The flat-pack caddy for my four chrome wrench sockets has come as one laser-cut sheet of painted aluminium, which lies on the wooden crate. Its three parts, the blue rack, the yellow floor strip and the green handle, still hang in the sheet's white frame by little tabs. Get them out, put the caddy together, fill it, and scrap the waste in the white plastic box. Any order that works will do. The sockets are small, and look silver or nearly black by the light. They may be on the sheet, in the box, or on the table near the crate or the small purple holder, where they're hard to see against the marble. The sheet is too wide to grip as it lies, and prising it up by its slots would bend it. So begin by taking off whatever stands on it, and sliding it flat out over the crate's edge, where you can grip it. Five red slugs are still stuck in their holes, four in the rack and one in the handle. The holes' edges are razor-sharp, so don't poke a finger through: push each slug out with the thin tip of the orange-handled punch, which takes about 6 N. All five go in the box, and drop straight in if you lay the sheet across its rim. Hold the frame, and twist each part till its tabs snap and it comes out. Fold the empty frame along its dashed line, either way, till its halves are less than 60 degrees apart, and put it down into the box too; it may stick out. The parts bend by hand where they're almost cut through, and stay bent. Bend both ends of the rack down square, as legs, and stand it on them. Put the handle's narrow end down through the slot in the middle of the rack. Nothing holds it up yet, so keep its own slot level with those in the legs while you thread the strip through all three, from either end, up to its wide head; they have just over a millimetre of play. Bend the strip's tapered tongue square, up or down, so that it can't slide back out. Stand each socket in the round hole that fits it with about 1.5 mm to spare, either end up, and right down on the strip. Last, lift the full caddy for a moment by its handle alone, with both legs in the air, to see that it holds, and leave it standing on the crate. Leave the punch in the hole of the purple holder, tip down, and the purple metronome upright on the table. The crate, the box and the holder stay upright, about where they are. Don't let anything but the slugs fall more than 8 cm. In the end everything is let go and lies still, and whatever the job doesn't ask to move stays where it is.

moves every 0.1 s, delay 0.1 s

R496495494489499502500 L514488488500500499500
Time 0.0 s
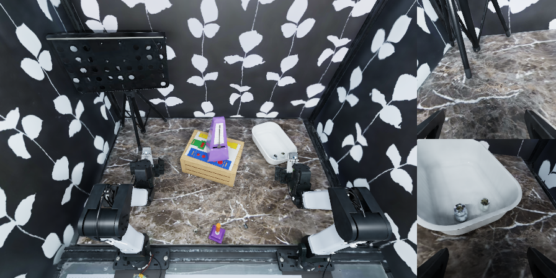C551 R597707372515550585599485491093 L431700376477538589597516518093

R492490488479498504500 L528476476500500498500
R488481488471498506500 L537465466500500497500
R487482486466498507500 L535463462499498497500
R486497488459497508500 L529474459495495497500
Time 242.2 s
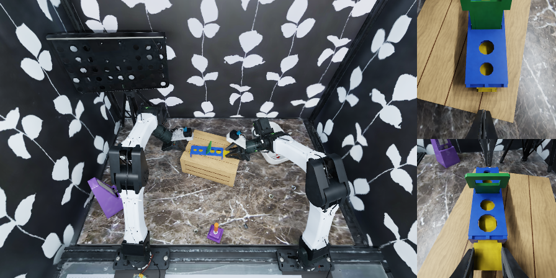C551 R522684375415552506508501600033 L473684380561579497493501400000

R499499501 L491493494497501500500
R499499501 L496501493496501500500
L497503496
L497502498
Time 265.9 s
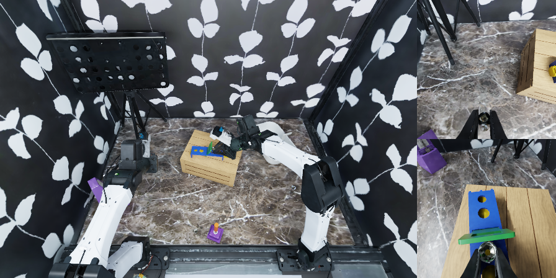C551 R508679375421560516521501598019 L444669359501566575600501498012

R497510499
R498510499
R498510499
R498510499
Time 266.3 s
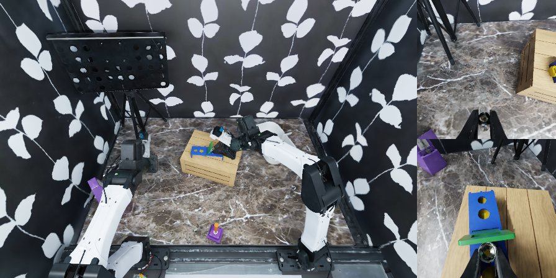C551 R507679375421559516521501598019 L444669359501566575600501498012

R499510499
R499509499497500499500
R499507499
R499504501
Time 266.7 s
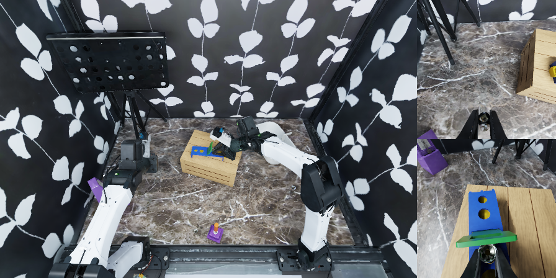C551 R507680375420559515520502598019 L444669359501566575600501498012

R499505500
R499503500499500499519
R499501499500500500519
R499501499500500500513
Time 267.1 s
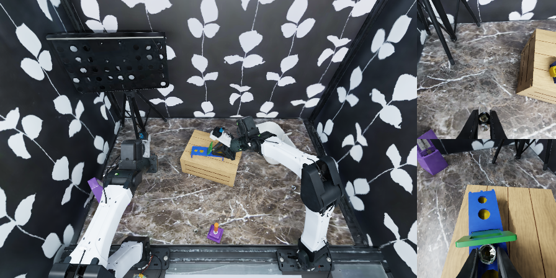C551 R507680375420558515521503598024 L444669359501566575600501498012

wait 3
R508491497
R515480496
R531469492500502499500
R544459487501504500500
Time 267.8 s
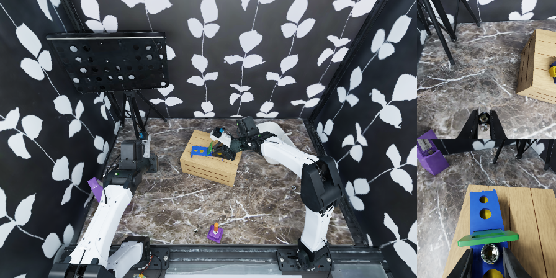C551 R508680374420559514520505598037 L444669359501566575600501498012

R558469484503509501500
R562477483508512503500
R561485484511514504506
R557485491515515505506
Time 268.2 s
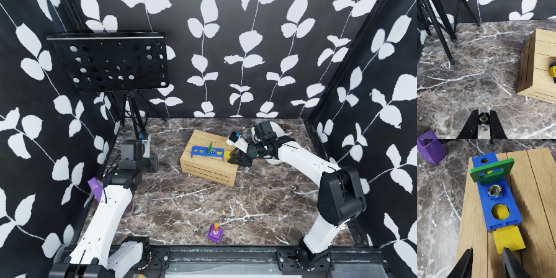C551 R527683365425565515531514594038 L444669359501566575600501498012

R556484498518516506506
R556483501520516505500
R557484502520516505500
R557484501520515504500
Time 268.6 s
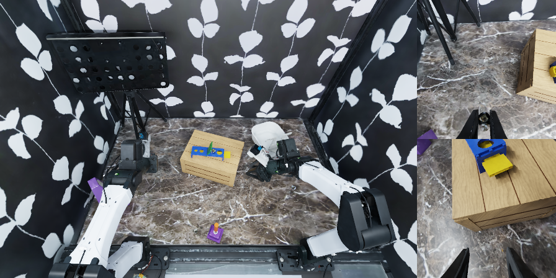C551 R548691356430565528549515586045 L444669359501566575600501498012

R557486500520514503506
R556487498520512502506
R556488497520511501506
R556490496519511500500
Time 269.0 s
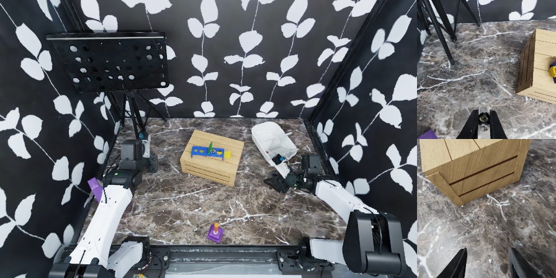C551 R569697351437564544566514574052 L444669359501566575600501498012

R557492496519510499500
R557494494519509498500
R556497493518509497505
R555502493516508496505
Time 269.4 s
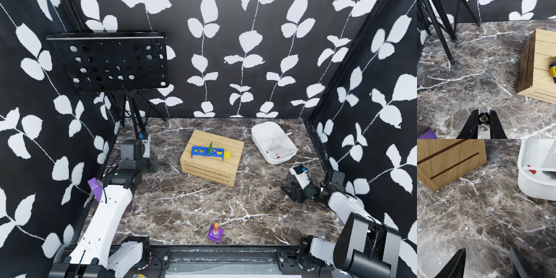C551 R589702345447561559580513559055 L444669359501566575600501498012

R534510501515503496500
R516516510514498494500
R504505515515495493500
R508490520516496491500
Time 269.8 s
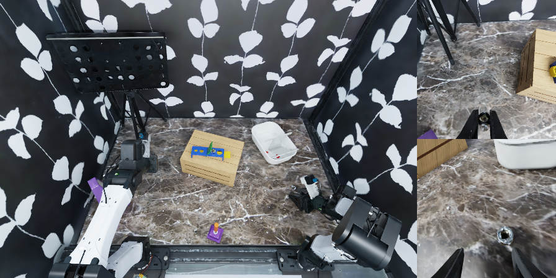C551 R597713340450559563584517551058 L444669359501566575600501498012

R513478522517497490500
R511478520516497492500
R509479517514497493500
R509479516513497493500
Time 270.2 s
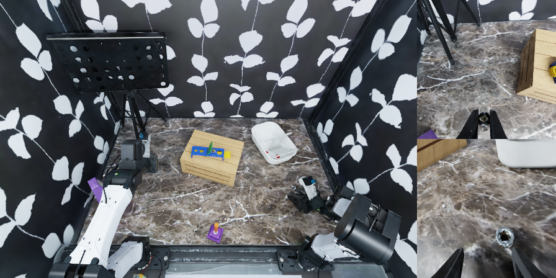C551 R598714341450559564584514553058 L444669359501566575600501498012

R508481514511498494500
R507484512509499495500
R505490508506499497500
R502496503
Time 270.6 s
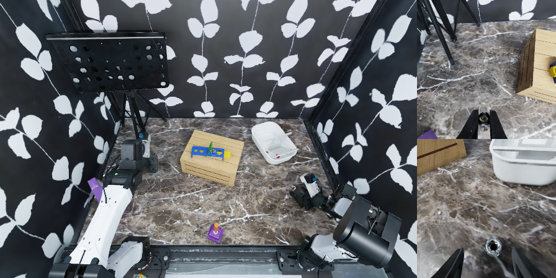C551 R600710345452554569583504555058 L444669359501566575600501498012

hold
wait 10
R500506500 L515497501504505500500
R500511500 L531494502507510499500
R501515500 L540493503510513498500
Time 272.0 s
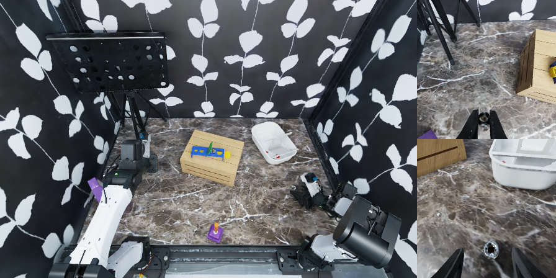C551 R600709346452553569583502556058 L445668359503565576600501496012

R501516500 L544495503511514497500
R499517499 L544496504511513497500
R499516498 L543495505511512497500
R499513498 L544492505512512496500
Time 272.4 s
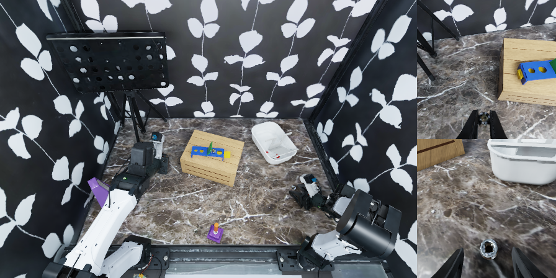C551 R600713346451553569583503556058 L460666359517557580598500479012

R499511498 L542492506512512496500
R499509498 L541494506512511497500
R498510497 L541498512511511497500
R498511497 L542503517510510498500
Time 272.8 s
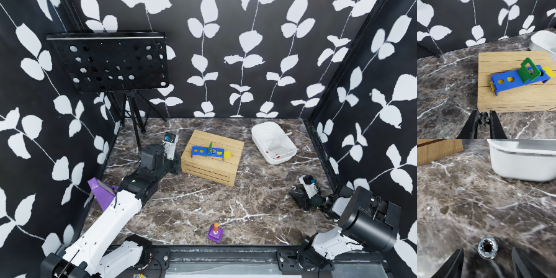C551 R601715346452553570583502556058 L472663360530548583594499467012

R497510497 L532505517508507499500
R498510497 L525508521506504499500
R498510497 L517510524505502499500
R497510496 L513511523503501500500
